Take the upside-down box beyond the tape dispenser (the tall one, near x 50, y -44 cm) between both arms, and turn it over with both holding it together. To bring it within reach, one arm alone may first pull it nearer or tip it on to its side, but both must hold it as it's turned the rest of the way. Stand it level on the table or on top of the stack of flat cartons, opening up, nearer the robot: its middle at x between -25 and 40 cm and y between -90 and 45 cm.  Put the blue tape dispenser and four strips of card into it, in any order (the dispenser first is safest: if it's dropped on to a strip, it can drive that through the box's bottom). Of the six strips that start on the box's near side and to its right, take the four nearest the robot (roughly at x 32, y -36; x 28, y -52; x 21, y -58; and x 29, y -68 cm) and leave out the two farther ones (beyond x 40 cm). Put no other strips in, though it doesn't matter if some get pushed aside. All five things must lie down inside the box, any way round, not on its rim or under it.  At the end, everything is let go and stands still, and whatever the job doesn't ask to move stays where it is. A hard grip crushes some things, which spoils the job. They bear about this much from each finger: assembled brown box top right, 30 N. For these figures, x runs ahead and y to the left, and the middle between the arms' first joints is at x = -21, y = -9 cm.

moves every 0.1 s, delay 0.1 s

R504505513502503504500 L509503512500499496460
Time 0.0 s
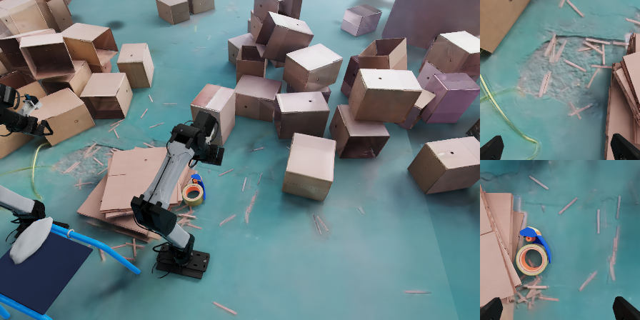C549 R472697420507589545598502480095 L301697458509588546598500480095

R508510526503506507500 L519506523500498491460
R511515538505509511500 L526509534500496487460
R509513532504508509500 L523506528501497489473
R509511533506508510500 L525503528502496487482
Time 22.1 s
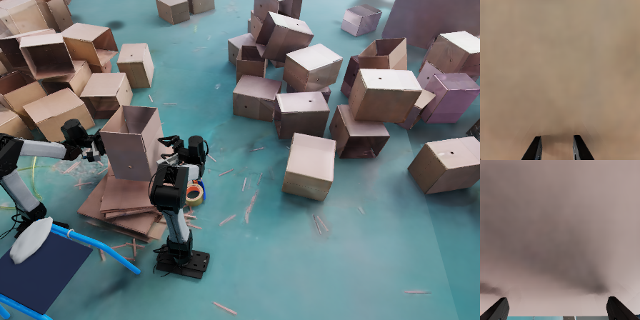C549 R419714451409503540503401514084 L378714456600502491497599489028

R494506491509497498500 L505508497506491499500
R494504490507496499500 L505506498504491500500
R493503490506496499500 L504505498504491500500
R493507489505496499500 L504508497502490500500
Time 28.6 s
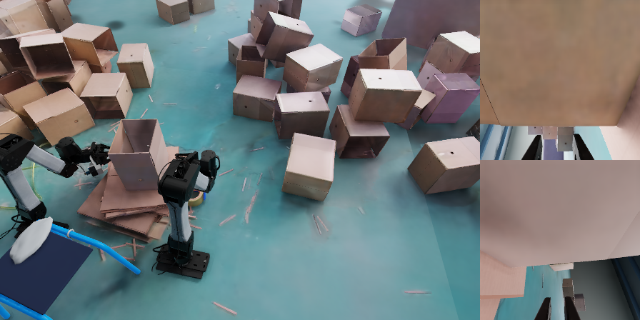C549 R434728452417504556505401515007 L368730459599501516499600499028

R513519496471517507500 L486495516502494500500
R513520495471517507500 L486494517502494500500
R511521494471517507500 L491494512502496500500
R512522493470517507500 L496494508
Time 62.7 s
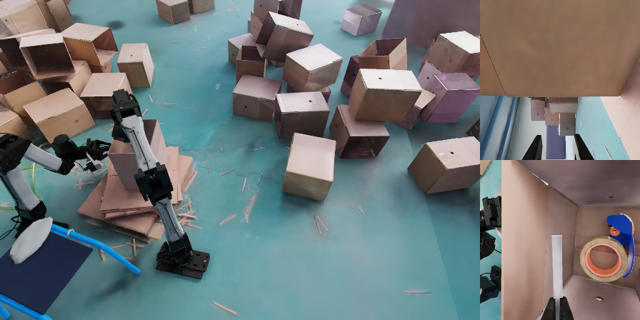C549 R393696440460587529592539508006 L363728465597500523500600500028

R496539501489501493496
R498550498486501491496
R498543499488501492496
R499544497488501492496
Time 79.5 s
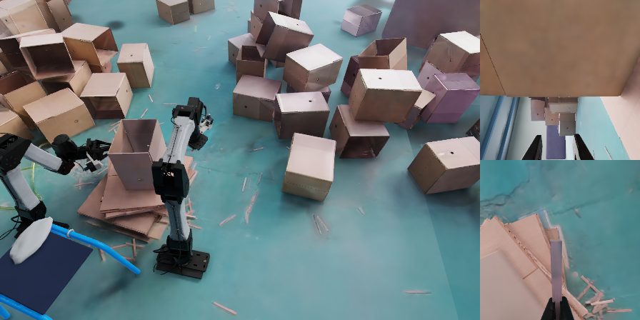C549 R456714449494596528582521447006 L363728465597500523500600500028

R495489501504496501496
R496489501504497501496
R497490501504498501496
R498492500503499500496
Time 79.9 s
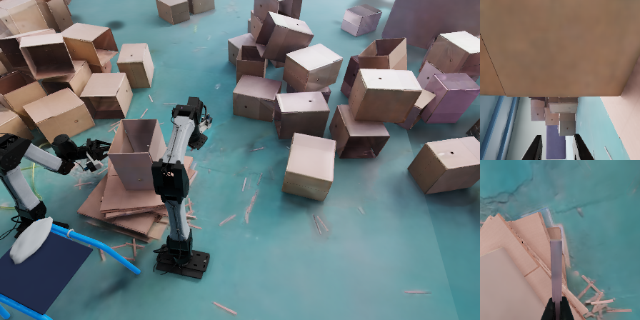C549 R456713449492595529583523449006 L363728465597500523500600500028

R499494499
R499495499
R499496500
hold
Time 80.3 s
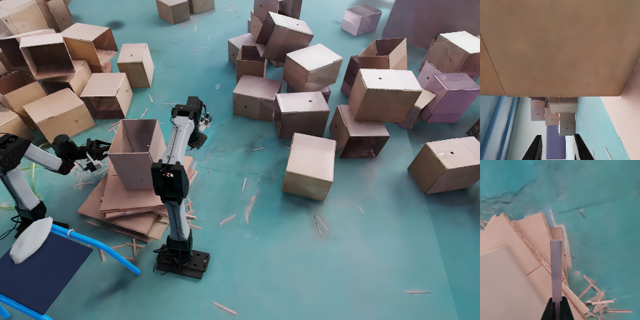C549 R455711449492595531583524450006 L363728465597500523500600500028

hold
hold
hold
hold
hold
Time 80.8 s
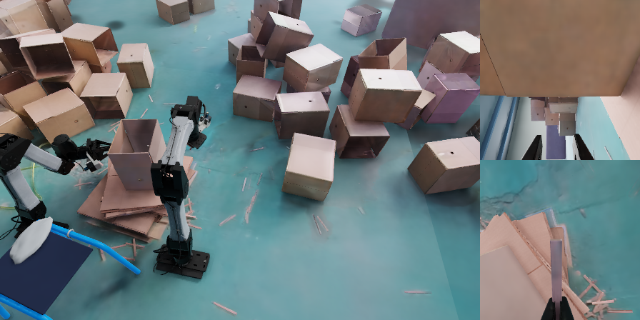C549 R455711449492595531583524450006 L363728465597500523500600500028

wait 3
R486485497504496501496
R471468492507492501496
R459454488511489501496
R454447481512488502496
R455449477512488503496
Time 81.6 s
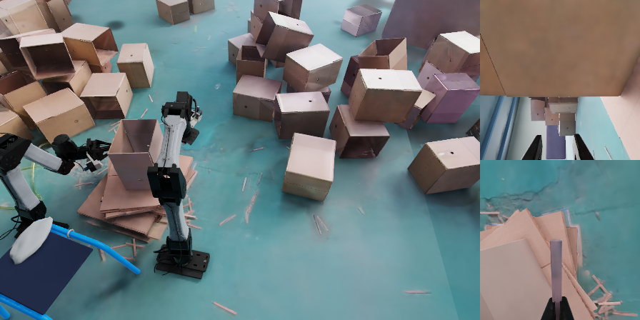C549 R446702449489591539588527461006 L363728465597500523500600500028

R455455476510488503496
R452462478508487503496
R450467479508486503496
R453476481506488503496
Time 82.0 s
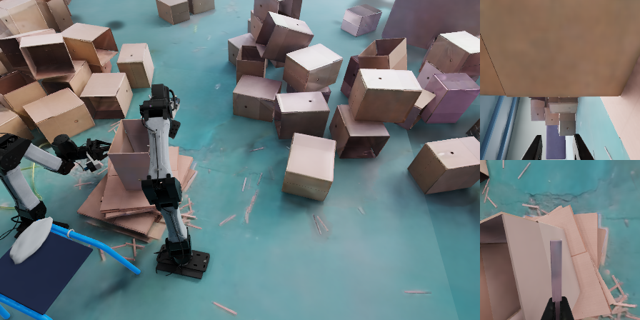C549 R429685444480584551592534480006 L363728465597500523500600500028

R458484484504489502496
R463487487504491501496
R463491490503491501496
R462497494502491500496
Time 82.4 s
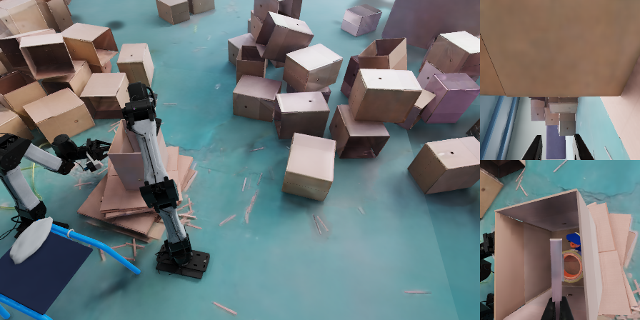C549 R413678439469579553593538498006 L363728465597500523500600500028

R461501497501491499496
R464515508498493498496
R467528517494494496496
R474533521493496495496
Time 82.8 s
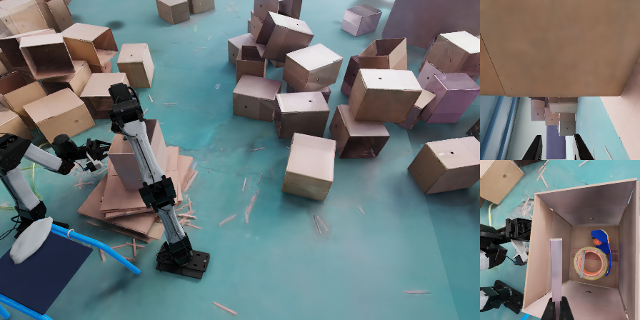C549 R400676436462578550592538510006 L363728465597500523500600500028

R481540521491498494496
R487543517490499493496
R492545515489500493496
R495552510486500492496
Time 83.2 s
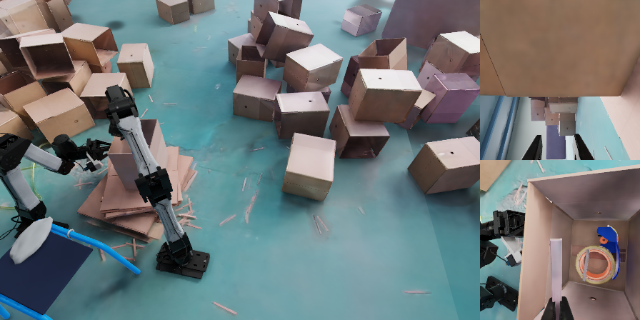C549 R395687440465584542593534509006 L363728465597500523500600500028

R497557506484500491496
R499558502484500490496
R502556498484501491496
R503555495484501491496
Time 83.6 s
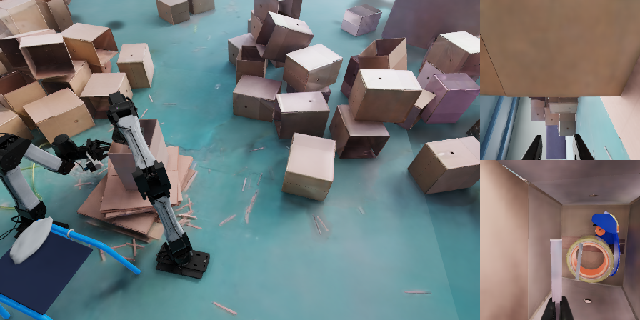C549 R394701441472592529596528505006 L363728465597500523500600500028

R505554494484502491496
R507554494484502490496
R509553493484502490496
R511550492484502490496
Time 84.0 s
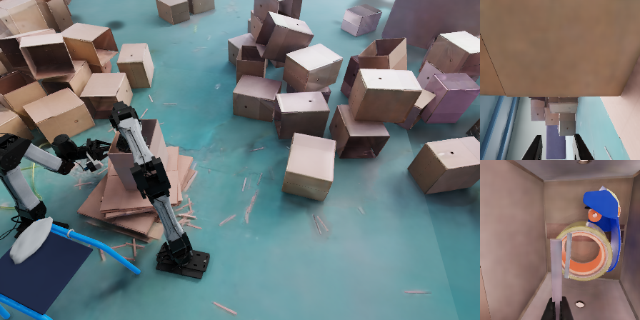C549 R396714438480597516598520501006 L363728465597500523500600500028

R509538494488502492496
R512533496490502492496
R514530497492502492496
R515530497492502492496
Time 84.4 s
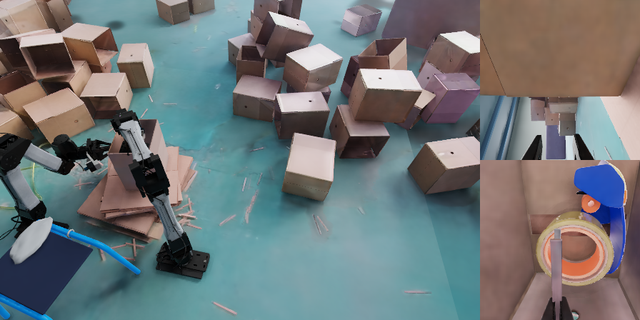C549 R397723436485599507599515499006 L363728465597500523500600500028

R515529497492501492496
R513525499493501493496
R514523499494501493496
R514522499494500493496
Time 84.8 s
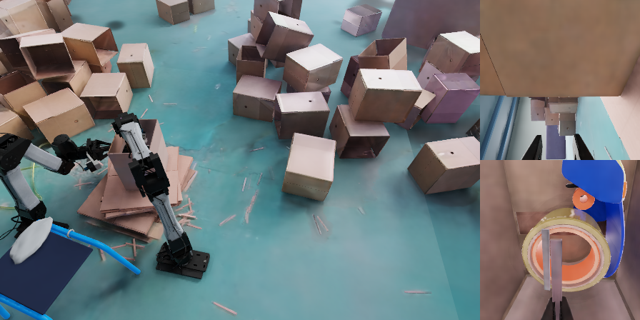C549 R398727435489599504599511499006 L363728465597500523500600500028

R515523498494500493496
R515522498494500493496
R514522498494500493496
R512519498494500494515
